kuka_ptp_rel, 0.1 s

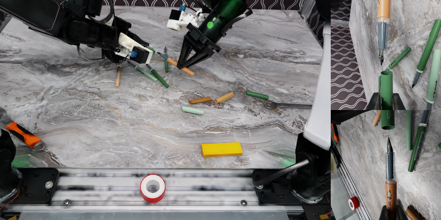R joints 23 112 83 -63 -41 -20, 282 -62 92, -29 60 -75, 56 -52 -64, 10. L joints -25 99 48 14 30 97, 358 44 87, 41 -74 -54, -45 35 -82, 15. Camera -195 -3 489, 64 -3 -77, -1 -100 3

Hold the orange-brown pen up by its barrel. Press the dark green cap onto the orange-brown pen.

R: GRIP(0.0)
L: PTP_REL {A1 -0.03, A2 0.02, A3 -0.04, A4 0.09, A5 -0.01, A6 -0.01}
L: GRIP(0.0)
